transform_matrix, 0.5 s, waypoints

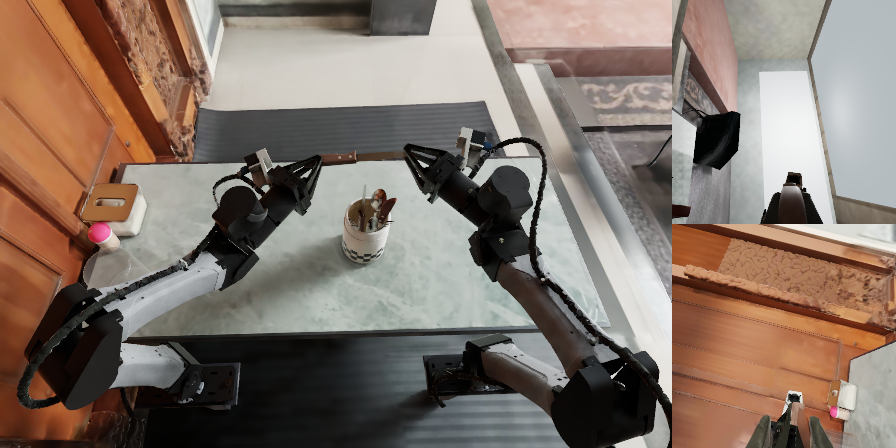R 331 -151 359, 72 68 8, 22 -11 -97, 23. L 335 21 332, 74 -66 14, -9 11 99, 12. Camera -132 10 892, 51 -3 -86, -4 -100 1
right matrix: 0.655 0.217 0.724 0.331 -0.720 -0.112 0.685 -0.151 0.230 -0.970 0.083 0.359; gripper: 0.023
left matrix: 0.668 -0.085 0.739 0.335 0.744 0.109 -0.660 0.021 -0.024 0.990 0.136 0.332; gripper: 0.012

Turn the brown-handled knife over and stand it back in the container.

right matrix: 0.674 0.192 0.713 0.289 -0.688 -0.188 0.701 -0.186 0.269 -0.963 0.005 0.338; gripper: 0.024
left matrix: 0.721 -0.167 0.673 0.347 0.686 0.032 -0.727 0.025 0.100 0.985 0.137 0.341; gripper: 0.000
